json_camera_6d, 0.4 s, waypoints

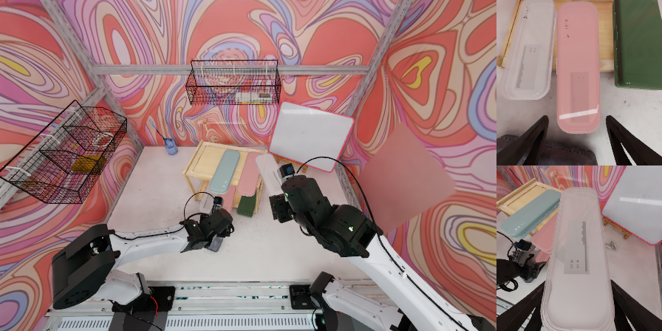R 105 98 568, -21 -12 97, 95 -25 18, 69. L -122 232 778, 10 1 99, 99 14 -10, 79. Camera 795, 0 -63 -77
{"right": {"position": [0.105, 0.098, 0.568], "rotation": [-0.216, -0.962, -0.166, 0.952, -0.245, 0.181], "gripper": 0.069}, "left": {"position": [-0.122, 0.232, 0.778], "rotation": [0.138, -0.990, -0.003, 0.985, 0.137, -0.101], "gripper": 0.079}}

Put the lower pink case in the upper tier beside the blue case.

{"right": {"position": [0.105, 0.098, 0.568], "rotation": [-0.216, -0.962, -0.167, 0.952, -0.245, 0.181], "gripper": 0.029}, "left": {"position": [-0.114, 0.225, 0.813], "rotation": [0.141, -0.990, 0.017, 0.984, 0.138, -0.109], "gripper": 0.080}}
